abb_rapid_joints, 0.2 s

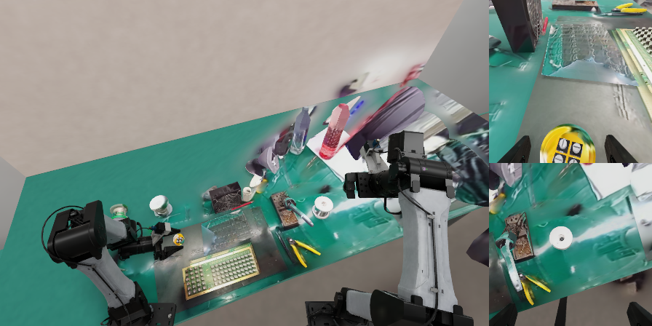R joints -13 76 98 -84 -7 -12, 273 -353 317, 48 0 -87, 1 -100 0, 95. L joints 23 109 32 -20 68 97, 248 245 18, 31 -87 -38, -94 -34 1, 67. Camera -103 -30 876, 65 2 -76, 0 -100 -2
T_ROB_R: MoveAbsJ [-13.0,75.9,97.8,-83.6,-6.6,-12.2], vmax, fine, tool0;
T_ROB_R: g_MoveTo 94.6;
T_ROB_L: MoveAbsJ [22.7,109.1,32.4,-20.5,67.7,96.9], vmax, fine, tool0;
T_ROB_L: g_MoveTo 66.6;

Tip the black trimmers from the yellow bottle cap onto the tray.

T_ROB_L: MoveAbsJ [22.7,109.1,32.4,-20.4,67.7,96.9], vmax, fine, tool0;
T_ROB_L: g_MoveTo 59.5;
